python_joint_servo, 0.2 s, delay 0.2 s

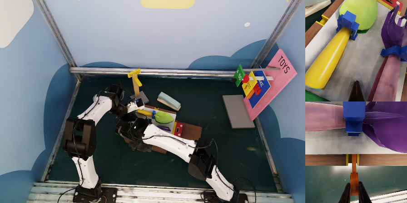R joints 65 129 123 -81 9 78, 212 87 111, 16 -4 -99, -23 -97 0, 11. L joints -8 111 84 -56 41 60, 359 134 104, -3 -66 -75, -95 -22 23, 0. Camera -100 17 963, 56 4 -83, 4 -100 -1
right.servo_j([1.136, 2.259, 2.140, -1.414, 0.163, 1.357])
right.gripper.move(0.011)
left.servo_j([-0.141, 1.944, 1.472, -0.980, 0.723, 1.056])
left.gripper.move(0.000)

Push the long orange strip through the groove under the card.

right.servo_j([1.084, 2.294, 2.173, -1.390, 0.211, 1.319])
right.gripper.move(0.000)
left.servo_j([-0.140, 1.964, 1.472, -1.008, 0.704, 1.060])
